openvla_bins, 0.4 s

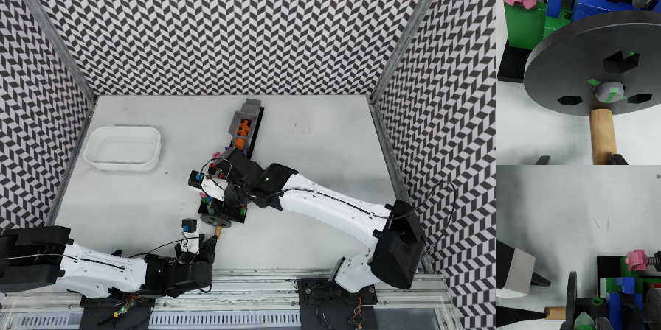R -90 101 763, -61 30 73, 20 -84 51, 12. L -115 214 842, 37 -40 84, 93 8 -37, 36. Camera 880, 1 -52 -85

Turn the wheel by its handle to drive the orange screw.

128 128 128 128 128 128 0 128 125 123 133 130 127 121
